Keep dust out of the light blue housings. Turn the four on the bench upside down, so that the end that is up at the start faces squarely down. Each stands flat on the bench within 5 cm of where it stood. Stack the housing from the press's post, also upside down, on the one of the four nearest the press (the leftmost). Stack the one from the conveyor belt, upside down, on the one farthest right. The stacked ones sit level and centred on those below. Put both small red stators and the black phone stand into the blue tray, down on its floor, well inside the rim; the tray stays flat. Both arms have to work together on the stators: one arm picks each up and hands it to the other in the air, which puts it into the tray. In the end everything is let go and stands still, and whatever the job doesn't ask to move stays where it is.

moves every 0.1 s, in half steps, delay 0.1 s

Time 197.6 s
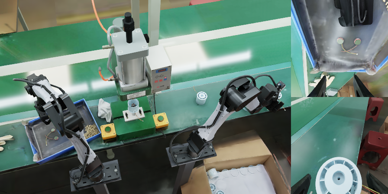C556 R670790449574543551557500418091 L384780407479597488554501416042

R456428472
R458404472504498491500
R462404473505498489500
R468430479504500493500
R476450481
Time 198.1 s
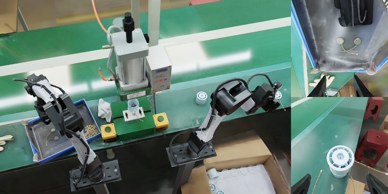C556 R661781444574544551557500418091 L384780407479597488554501416042

R489466489
R496472493
R499476496
R499476496
R499476496
R499476496
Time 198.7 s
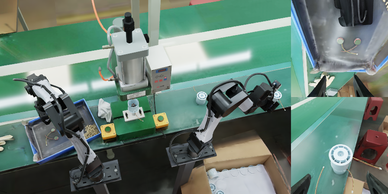C556 R659779442574544551557500418091 L384780407479597488554501416042

R501478498
R501486498
R501496498
hold
hold
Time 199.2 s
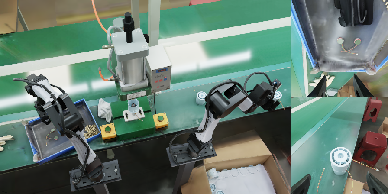C556 R659776442574542552557500418091 L384780407479597488554501416042

R480496499500496500500
R458492501501494498500
R434488505502490499500
R421486510502486499500
R411486516504484499500
R438492515504488501500
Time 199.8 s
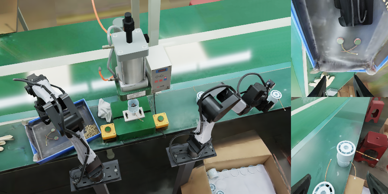C556 R648774441573541555560500420091 L384780407479597488554501416042

R439496513504488501500
R429500512503488503500
R410496513504486501500
R433492511504488501500
R436494508504490501500
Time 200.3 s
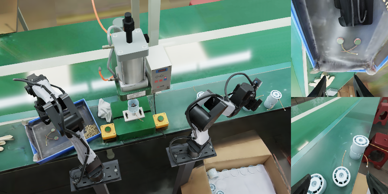C556 R633771443567539563568502426091 L384780407479597488554501416042

R430500506502490501500
R416500507502488501500
R439498505502492501500
R442498501504494499500
R434502501504492501500
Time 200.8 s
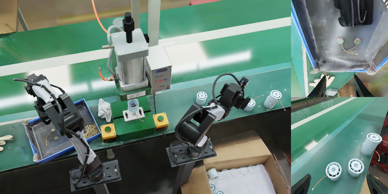C556 R618769444561537570574503433091 L384780407479597488554501416042

R419502499502490501500
R444500502502494501500
R444498500504494499500
R436506498502494501500
R422504496502490501500
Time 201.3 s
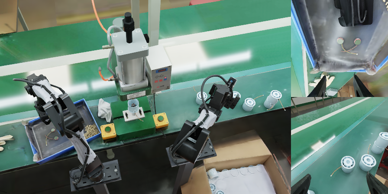C556 R602768444554534577581504441091 L384780407479597487554501416042

R447500496
R448500493504496499500
R440502492504494499500
R426506489504490499500
R451498491504496499500
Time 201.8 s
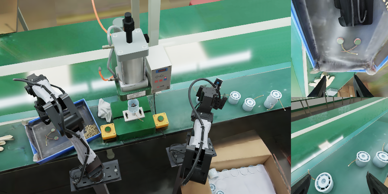C556 R585767444544530585588505452091 L384780407479597487554501416042

R454502488504498499500
R446502486504494499500
R432500484504490499500
R456498486504498499500
R457496482507498498500
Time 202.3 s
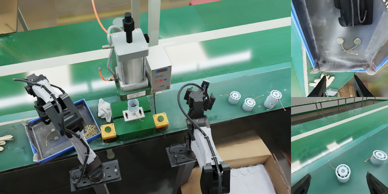C556 R569766442532527591594507465091 L384780407479597487554501416042

R450498478507496498500
R438498475507490498500
R462498480507498498500
R465496476509498498500
R456498472509494498500
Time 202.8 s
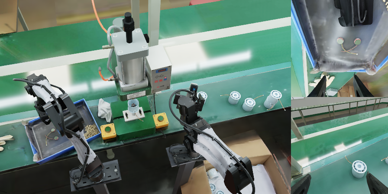C556 R555765439518522596598507479091 L384780407479597487554501416042

R442496468511490499500
R465496476509498498500
R467498475509498496500
R459502468510494494500
R442504462512486495500
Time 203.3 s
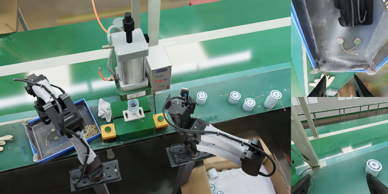C556 R541764433503517599600509495091 L384780407479597487554501416042

R465502474510496494500
R466500472511496497500
R455500465513492497500
R441500458515484498500
R462496471514492502500
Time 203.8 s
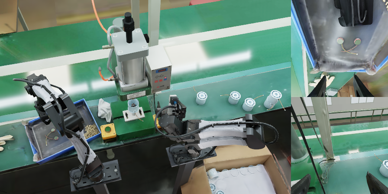C556 R527765425488512598599506512091 L384780407479597487554501416042

R464500470513494499500
R456506464512490493500
R439506455514484493500
R455494465512490501500
R459502468511492489500
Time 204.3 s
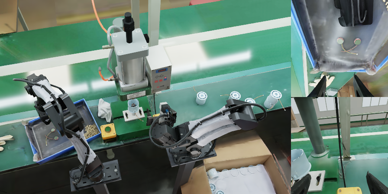C556 R514766417474506596596509525091 L384780407479597487554501416042

R451508466510492484500
R434508462510488486500
R442496468508492494500
R448494478509494488500
R450496487510496486500
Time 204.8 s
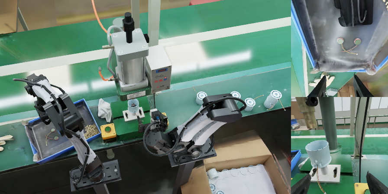C556 R504768411466504594594507534091 L384780407479597487554501416042

R449502489511496480500
R455508490511494474500
R457508489509494475500
R463504492506494485500
R469502500502496492500
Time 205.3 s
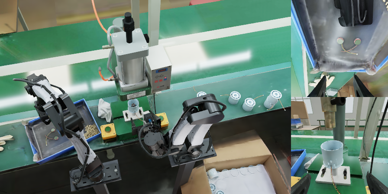C556 R496768409463502593593502537091 L384780407479597487554501416042

R475504508503498490500
R479502511502498492500
R476502512502498494500
R477502510502498494500
R480502507
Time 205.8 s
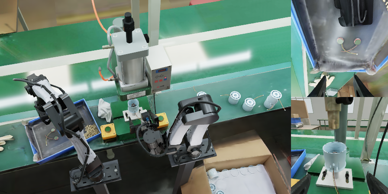C556 R494769411463502593593499537091 L384780407479597487554501416042

R481502501
R484502500
R485500500
R485500500
R486500498
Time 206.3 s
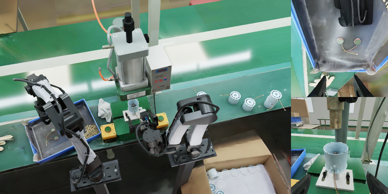C556 R493769412463502593593498537091 L384780407479597487554501416042

R490500499
R496500501
hold
hold
hold
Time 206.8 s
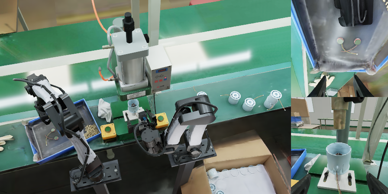C556 R492769412462502593593497538091 L384780407479597487554501416042

hold
R494500513
R489500526
R483502533
R480504530
R481504526501494496500
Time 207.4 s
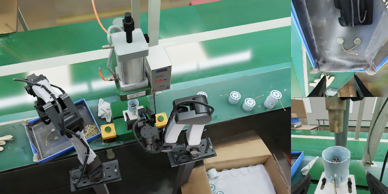C556 R491769417465502594594499535091 L384780407479597487554501416042

R483504518501494496500
R486504515501494496500
R486502513
R488502513
R492502508
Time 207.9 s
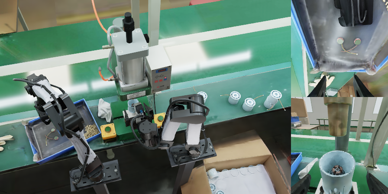C556 R488769421464502593593498536091 L384780407479597487554501416042

R492502508
R491500510
R493500511
R495500505
R496502499
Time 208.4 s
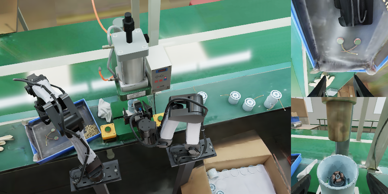C556 R487769424463502593593498537091 L384780407479597487554501416042

hold
hold
hold
R498502499500500500460
R498502499500500500460
R500500500500500500460
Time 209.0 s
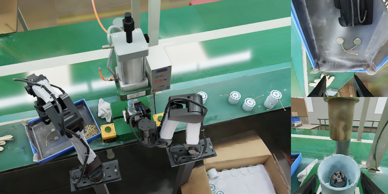C556 R487769424463502593593497538062 L384780407479597487554501416042

R501500498500500500460
R501500498500500500460
R500500500500500500460
R500500500500500500460
R501488498
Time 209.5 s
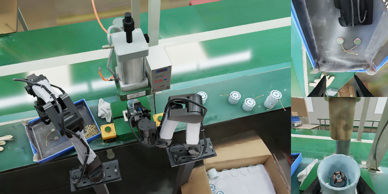C556 R487770424462502593593497538052 L384780407479597487554501416042

R501478498
R502464499
R502454501500500506490
R500448500499500510490
R498452499500500508490
